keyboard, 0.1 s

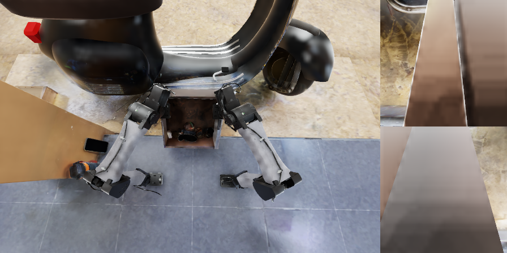R 146 626 281, 0 87 49, 100 1 -2, 20. L -142 624 286, -2 86 50, 100 2 0, 10. Camera 897, -1 95 30, 100 1 0

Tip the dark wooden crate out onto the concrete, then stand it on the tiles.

R> r1 w1 x20 L> r1 w1 x10
